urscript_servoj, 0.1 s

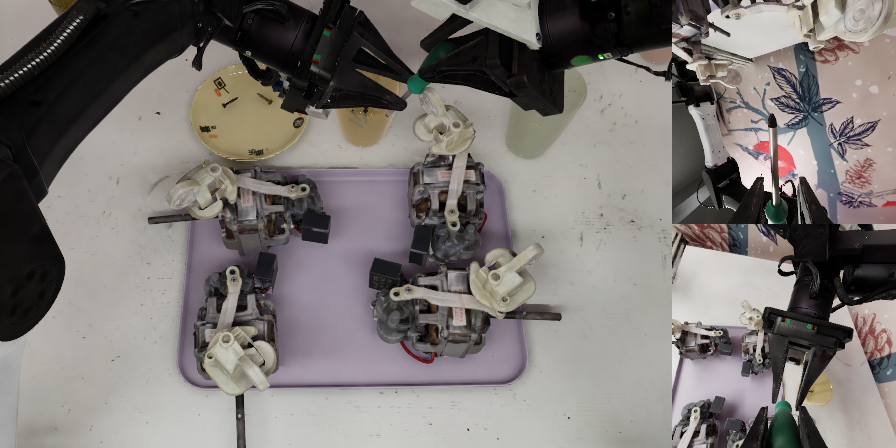R joints 18 93 99 -59 -42 -60, 343 -81 316, 22 77 -60, 97 -9 25, 19. L joints -27 126 118 -53 71 -107, 369 -58 246, -28 -91 -30, 92 -35 19, 22. Camera -2 1 728, 44 -1 -90, -1 -100 0
servoj([0.3141, 1.6149, 1.7241, -1.0295, -0.7289, -1.0480]) # right
rq_move(202) # right
servoj([-0.4679, 2.2030, 2.0550, -0.9300, 1.2342, -1.8759]) # left
rq_move(194) # left

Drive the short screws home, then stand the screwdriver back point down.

servoj([0.3143, 1.6173, 1.7246, -1.0185, -0.7309, -1.0488]) # right
rq_move(255) # right
servoj([-0.4217, 2.2092, 2.0971, -1.0740, 1.2375, -1.7644]) # left
rq_move(193) # left
